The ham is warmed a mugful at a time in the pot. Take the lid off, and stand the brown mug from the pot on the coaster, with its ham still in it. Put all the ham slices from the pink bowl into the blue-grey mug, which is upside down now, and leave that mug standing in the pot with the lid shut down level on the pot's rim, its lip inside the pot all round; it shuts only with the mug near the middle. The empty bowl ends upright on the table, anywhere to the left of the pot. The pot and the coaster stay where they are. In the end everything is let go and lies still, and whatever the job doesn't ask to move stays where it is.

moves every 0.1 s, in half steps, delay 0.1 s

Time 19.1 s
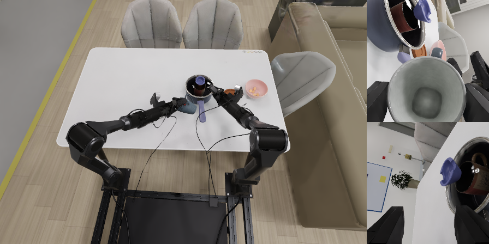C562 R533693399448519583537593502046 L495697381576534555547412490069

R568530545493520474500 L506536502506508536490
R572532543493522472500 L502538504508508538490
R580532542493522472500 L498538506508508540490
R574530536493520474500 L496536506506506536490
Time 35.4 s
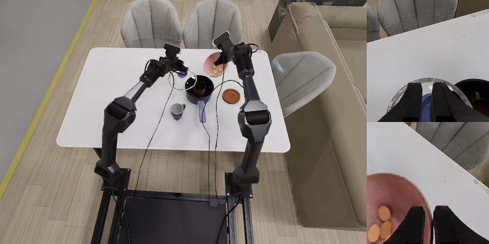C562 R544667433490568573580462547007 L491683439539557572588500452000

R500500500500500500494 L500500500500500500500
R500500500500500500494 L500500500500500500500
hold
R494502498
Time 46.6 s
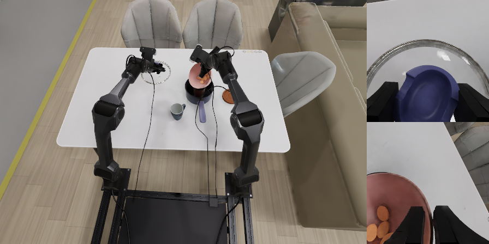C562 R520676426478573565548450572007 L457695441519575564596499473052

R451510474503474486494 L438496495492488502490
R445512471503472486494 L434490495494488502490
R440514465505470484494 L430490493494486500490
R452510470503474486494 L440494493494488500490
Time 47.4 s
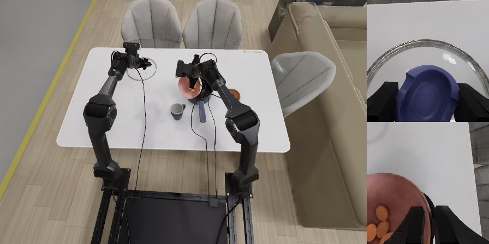C562 R501683417470575558512442581007 L437687440510575565599499486052

R446518459505468484494 L429490485494486500490
R458516464503474486494 L441496487494488500490
R456514462507470484494 L433498483492486500490
R452512460509468484494 L427496482492484500490
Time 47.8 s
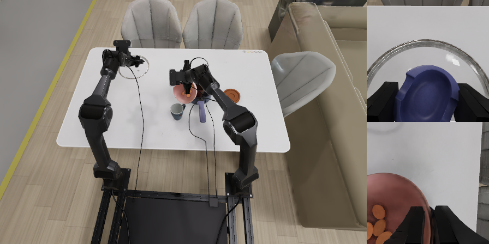C562 R493687411466576555495440580007 L429683439506574567600499492052

R454508464515464481494 L417492476492482500490
R460504470519464483494 L415492474492480500490
R477498483515474487494 L437500479492486498490
R483496487515478489494 L447506479490488498490
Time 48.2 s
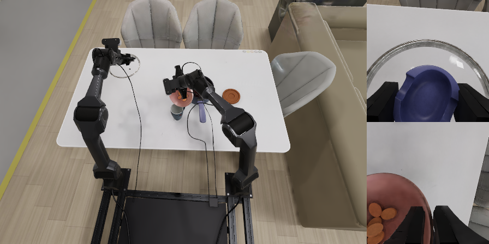C562 R486688406462575554475435572007 L417677436500574567600499501052

R485496485516480491494 L451510480490490500490
R485496485516482493494 L455510482492490498490
R487496485514482493494 L459510484492490498490
R492494490508488496494 L471514487492494498490
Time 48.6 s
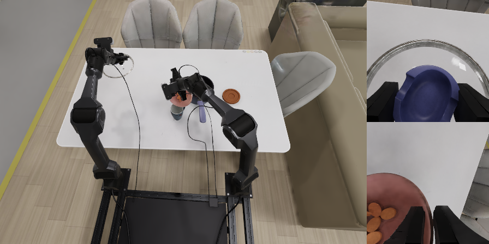C562 R483689404459572556465431564007 L410675434497574567600499506052

R494494490508490496494 L477520487490494498490
R494496490508492498494 L477520489492494498490
R491496488508492498494 L477518489492494498490
R494496490508490496494 L475518489492494498490
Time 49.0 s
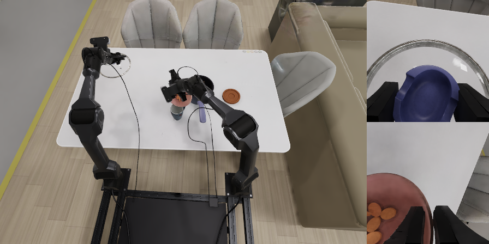C562 R482689404458571556462430560007 L408674433495574567600499508052

R494496490508490496494 L475520489490494498490
R494496490508490496494 L475522489490494498490
R496496492506494498494 L482522491490496498490
R498496494 L486520495492496498490
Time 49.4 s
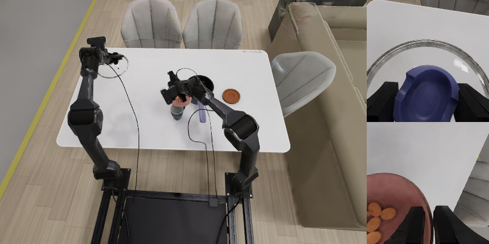C562 R481689402456570557457428555007 L406674432494575566599499510052

R500494498 L490520496492498498490
R502494498 L492520496494498498490
R500496498 L492522496494498500490
R502496498 L492522496492498498490
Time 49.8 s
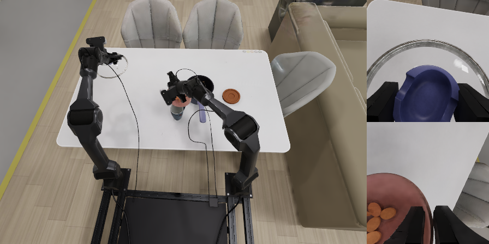C562 R481688402456569557457428554007 L405673432494575566599499511052

L492522498492498498490
L494520498494498500490
L498516502
L502512502
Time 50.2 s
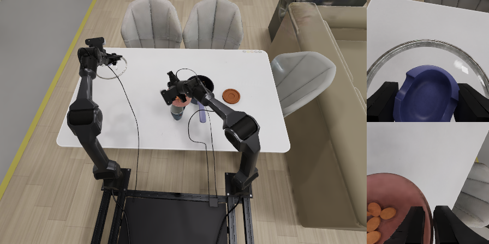C562 R481688402456569557457428554007 L404674431493576564599499512052

L502510502
L502506502
hold
hold
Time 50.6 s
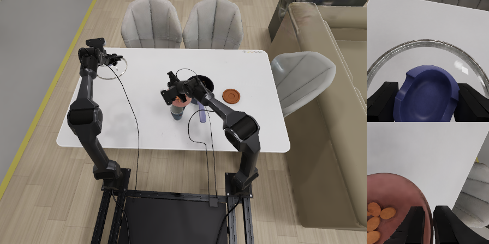C562 R481688402456569557457428554007 L404676431493577564599498512052

hold
hold
hold
hold
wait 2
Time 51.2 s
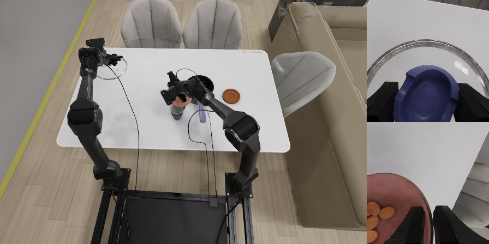C562 R481688402456569557457428554007 L404676431493577564599499512052

hold
hold
R494498498510496504494
R488498495520492509494
R483496485528486509494
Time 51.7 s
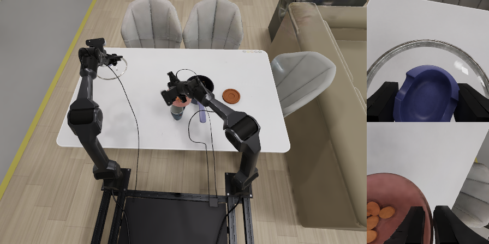C562 R481688401454566559456425550007 L404676431493577564599499512052

R481492479532482504494
R481490471534480502494
R480490467536480500494
R484492465536478500494
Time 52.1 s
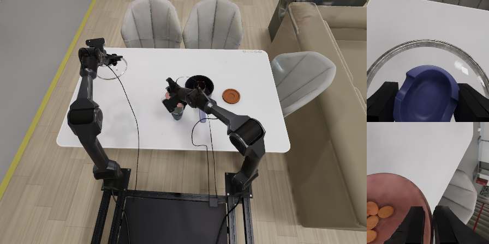C562 R478689396447556564452418531007 L404676431493577564599499512052

R486494465538478502494
R488494465538478502494
R490494464540480502494
R492494464538480504494
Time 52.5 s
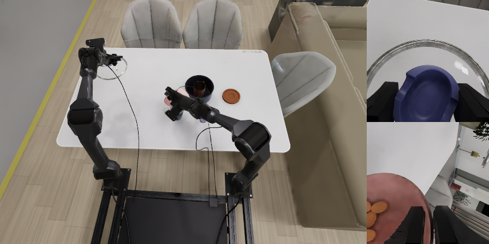C562 R478689389439544566448415508007 L404676431493577564599499512052

R494494464538478504494
R498496466536478508494
R498498464536476508494
R500500466536476508494
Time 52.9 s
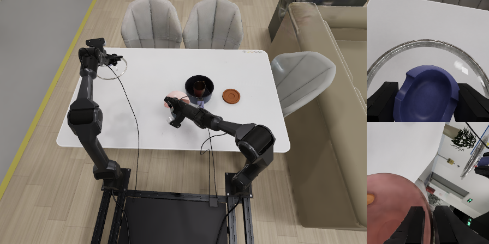C562 R477689382429530564450415485007 L404676431493577564599499512052

R507500470535476510494
R505498484526484509494
R507500486522486509494
R508504490520488507494
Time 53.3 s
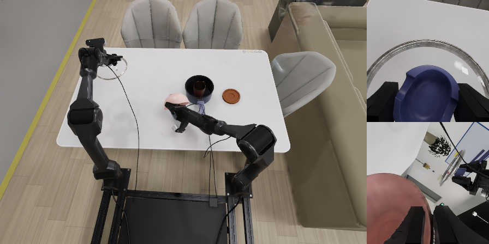C562 R478689377421517559456417465007 L404676431493577564599499512052

R510510490518488507494
R506514496512490505494
R506514498510492506494
R508514498510492508494
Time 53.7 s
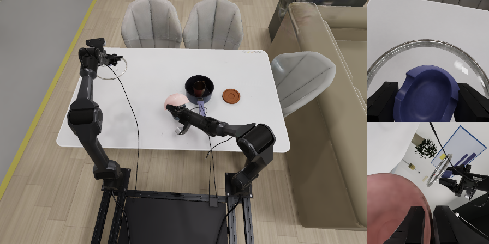C562 R479689374417510554461420455007 L404676431493577564599499512052

R510516498510492508494
R512516497510492508494
R508514500508496506494
R506512504504500506494
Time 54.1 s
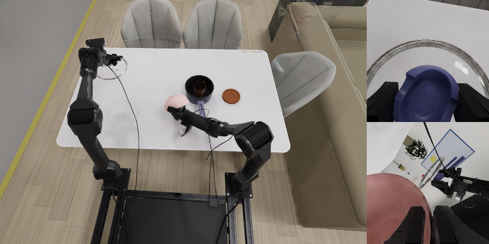C562 R480690372413505550465423447007 L404676431493577564599499512052

R504510508
R505510512
R505512512
R505512514
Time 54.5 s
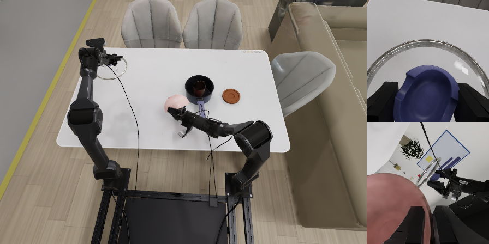C562 R480690371413504549466423446007 L404676431493577564599499512052

R505508512
R504504510
R502500506
hold
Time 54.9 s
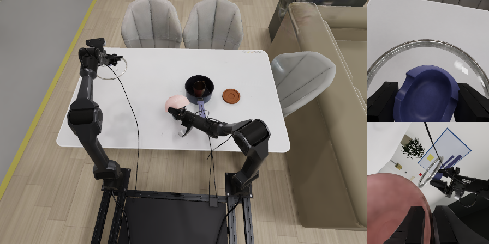C562 R481691372414503550466422447007 L404676431493577564599499512052

hold
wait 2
R494482508490506496494
R491464518482512493494
R485444529470520491494
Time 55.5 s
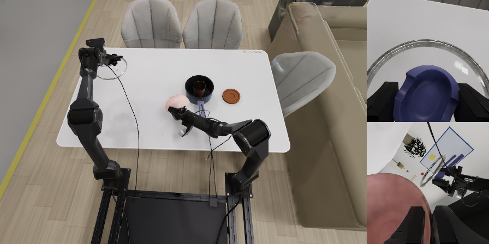C562 R481690374416507553463421451007 L404676431493577564599499512052

R482432533463524490494
R480446533460522498494
R480464533456522508494
R479480531457520516494
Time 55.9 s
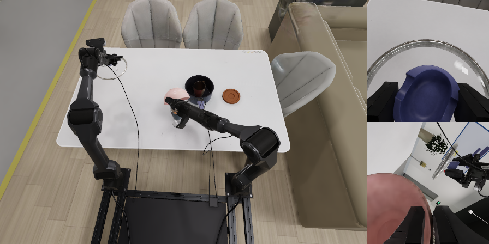C562 R478681381423520561456415472007 L404676431493577564599499512052

R477488529457518520494
R475494529457516522494
R475498527457516524494
R473498525457516524494
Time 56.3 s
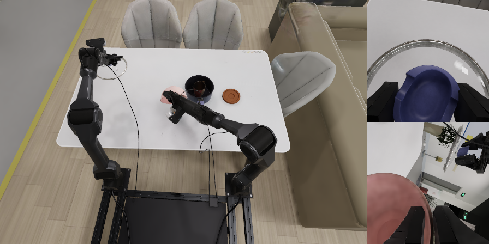C562 R475681387428525565465406497007 L404676431493577564599499512052

R473496525459516526494
R473496523459516526494
R473496521461516526494
R473498519461516526494
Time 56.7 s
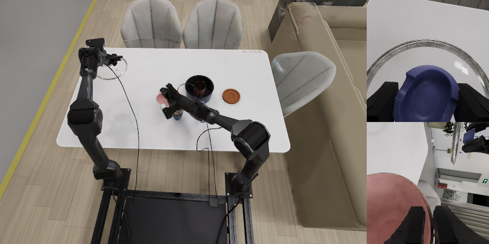C562 R471682392431530566479405522007 L404676431493577564599499512052

R473498517461516526494
R473498515461516526494
R473498515461516528494
R473498513461516528494
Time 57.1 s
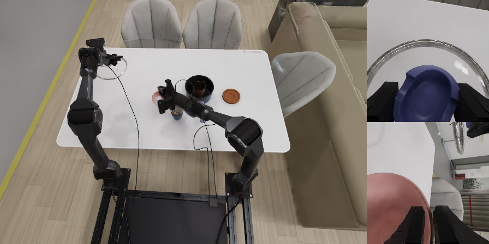C562 R467686396434535567496410543007 L404676431493577564599499512052

R473498513461514528494
R472498509461514528494
R474496509463516528494
R474498507465516526494
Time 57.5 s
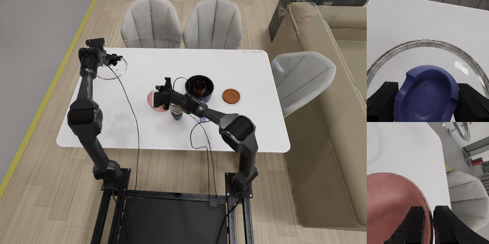C562 R464690400436540566515423562007 L404676431493577564599499512052

R472498507465516526494
R472500505463516528494
R472498503463518528494
R472498503465518528494
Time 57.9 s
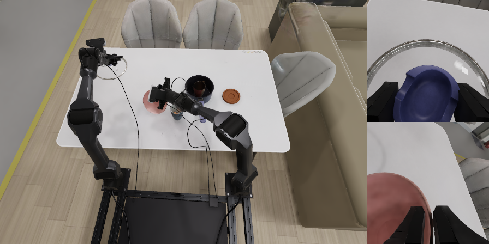C562 R460695402438545564531440573007 L404676431493577564599499512052

R472498501465518528494
R472500499465520528494
R472500499465520528494
R472500499465520528494
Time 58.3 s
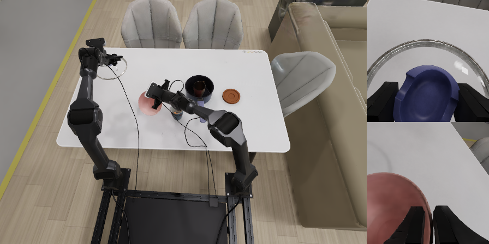C562 R456702404439550562549462579007 L404676431493577564599499512052

R474500499467520526494
R474500497469520526494
R472500495467522526494
R472500493469522526494
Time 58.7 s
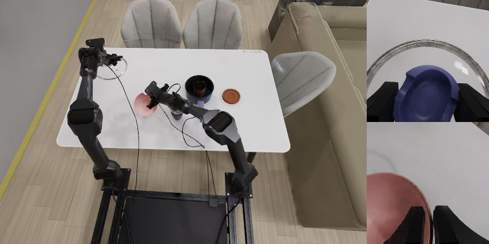C562 R452709405441555559563486576007 L404676431493577564599499512052

R472500493469520524494
R474500493469520524494
R474502493469520524494
R478506493473518521494
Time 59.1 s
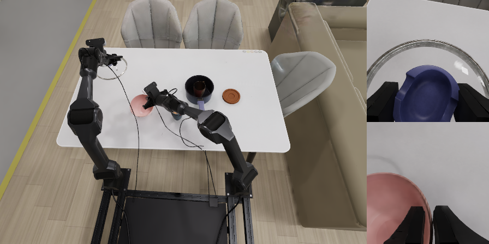C562 R448717405442559556574508567007 L404676431493577564599499512052

R482506493481514517494
R484502493489508513494
R486480493496504508494
R488468495502500506494
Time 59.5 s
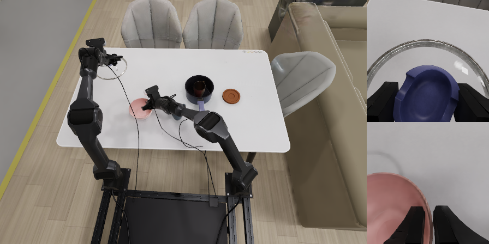C562 R447727404444563554578519559007 L404676431493577564599499512052

R488462495506498506494
R488468497508496506494
R490472494506496504494
R492478492506496502494
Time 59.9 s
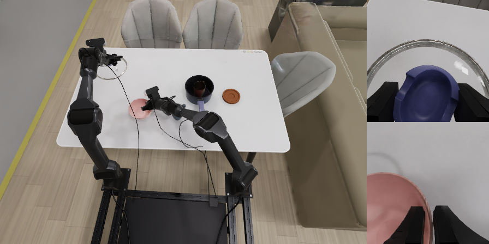C562 R446727405442561555578522559007 L404676431493577564599499512052

R496484492
R496488490
R498492490504496496494
R499492488502496494494
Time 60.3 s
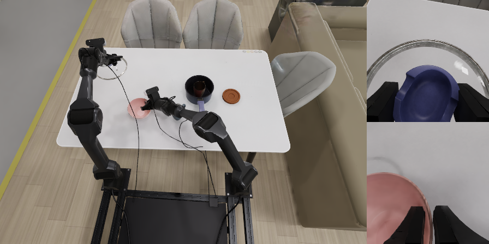C562 R445727405441558556578524558007 L404676431493577564599499512052

R501490488502496494494
R501492486502494492494
R501492488504494492494
R501492486504494492494
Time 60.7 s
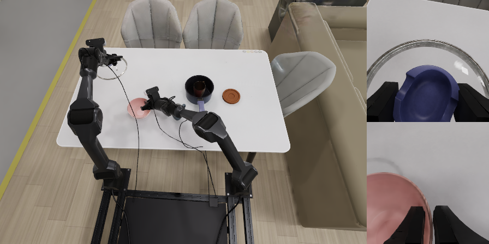C562 R445727405441558556578524558007 L404676431493577564599499512052

R501492486502496492494
R501492488502496492494
R502494490500496494494
R502494492
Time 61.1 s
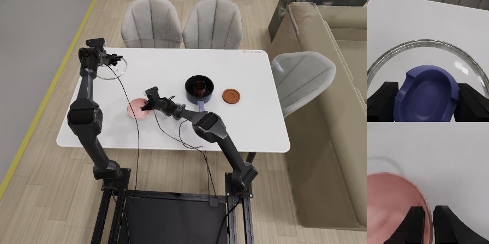C562 R445727404441559555577521560007 L404676431493577564599499512052

R502496496
R500496498
R500496500
R500496502
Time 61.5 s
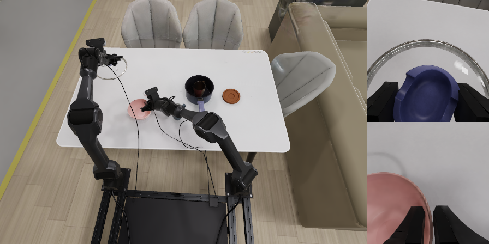C562 R445727404442560554577520560007 L404676431493577564599499512052

R498496502
R498496502
R500496502
R500496502
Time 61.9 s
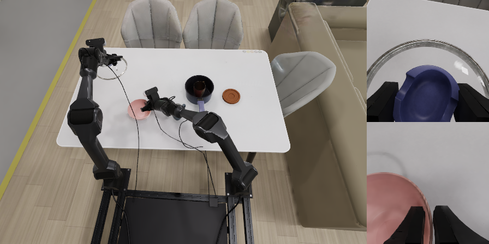C562 R445727404441560554577520561007 L404676431493577564599499512052

R500496502
R500496502
R500496502
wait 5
R498498500502500500528
R498498500502500500528
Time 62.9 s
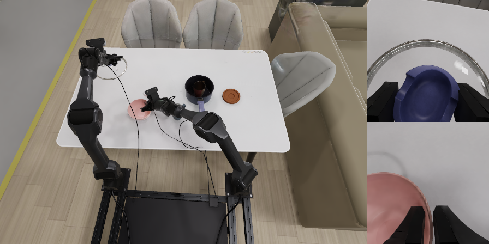C562 R445727404441560554577520560014 L404676431493577564599499512052

R500498502500502502520
hold
hold
R498496500
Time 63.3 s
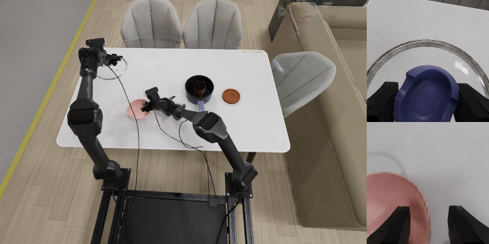C562 R445727404442561554578521560033 L404676431493577564599499512052

R498496500
R510462492
R519428481
R542422494500504496540
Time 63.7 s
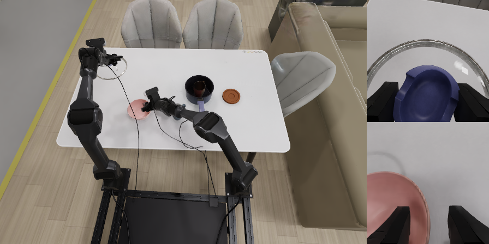C562 R447724403442561555577520560033 L404676431493577564599499512052

R559432511498508494540
R569454523496510492533
R582480534493514488514
R588492540493516488505
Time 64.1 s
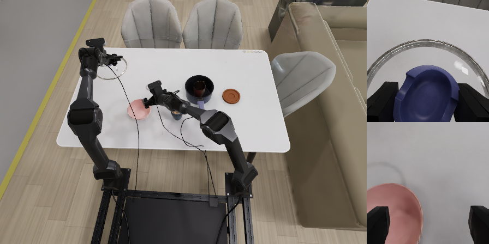C562 R453713404445561556579518558078 L404676431493577564599499512052

R588498542491516488500
R566502531494512490500
R567500529494510490500
R573500528493512488500
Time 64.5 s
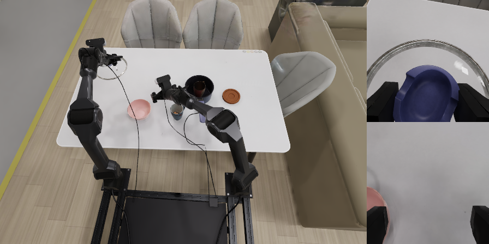C562 R466711410453566559585515551080 L404676431493577564599499512052

R586498532493514488500
R567502525494512490500
R569502523494512490500
R577504520491512488500
